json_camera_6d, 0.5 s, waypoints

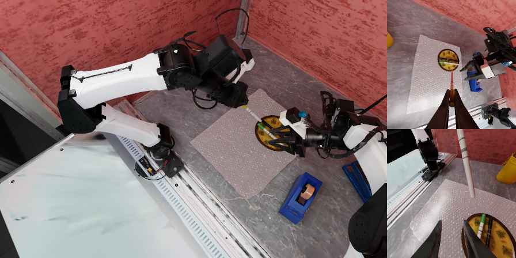R 254 27 663, -80 2 59, 35 -78 51, 39. L 141 -81 597, 70 21 68, 59 36 -72, 9. Camera 738, -2 -49 -87
{"right": {"position": [0.254, 0.027, 0.663], "rotation": [-0.476, -0.621, -0.622, 0.354, -0.783, 0.511], "gripper": 0.039}, "left": {"position": [0.141, -0.081, 0.597], "rotation": [0.395, -0.909, -0.132, 0.591, 0.362, -0.721], "gripper": 0.009}}

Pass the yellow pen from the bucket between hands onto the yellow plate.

{"right": {"position": [0.237, 0.031, 0.621], "rotation": [-0.379, -0.546, -0.748, 0.251, -0.838, 0.485], "gripper": 0.040}, "left": {"position": [0.147, -0.030, 0.599], "rotation": [0.417, -0.908, -0.049, 0.508, 0.277, -0.815], "gripper": 0.000}}
